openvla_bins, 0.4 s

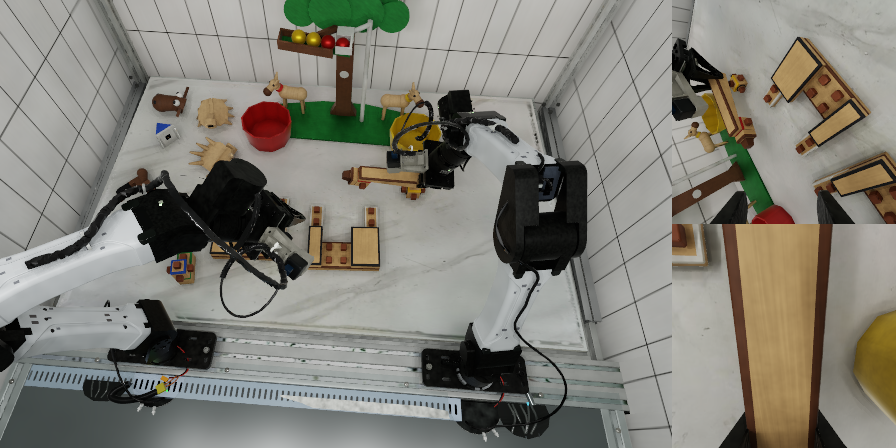R 195 -104 933, -24 25 94, 4 -96 27, 31. L -78 5 731, 59 4 81, -54 76 36, 44. Camera 847, 1 -48 -88

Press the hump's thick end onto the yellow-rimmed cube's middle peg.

128 128 128 128 128 128 0 128 128 128 128 128 128 119
